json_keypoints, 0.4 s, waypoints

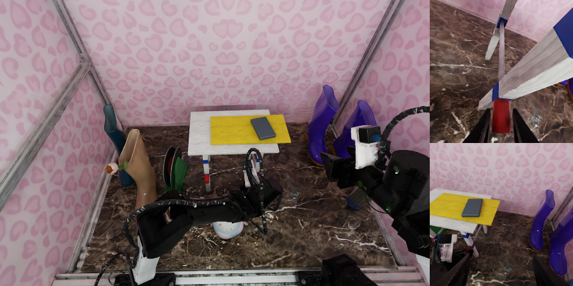R 228 -256 417, 92 19 -34, 21 -98 0, 73. L 321 -95 138, 83 -22 -51, 0 -92 40, 27. Camera -119 55 892, 64 1 -77, -1 -100 -2
{"right": {"points": [117.9, -279.4, 457.7, 218.7, -210.7, 416.7, 238.0, -301.8, 417.2]}, "left": {"points": [220.6, -68.6, 199.1, 320.8, -116.5, 148.0, 320.6, -73.2, 128.9]}}

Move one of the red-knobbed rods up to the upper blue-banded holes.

{"right": {"points": [117.9, -279.2, 457.7, 218.7, -210.3, 416.7, 238.0, -302.3, 417.2]}, "left": {"points": [220.9, -68.4, 199.3, 321.3, -112.3, 146.9, 321.2, -77.9, 131.5]}}
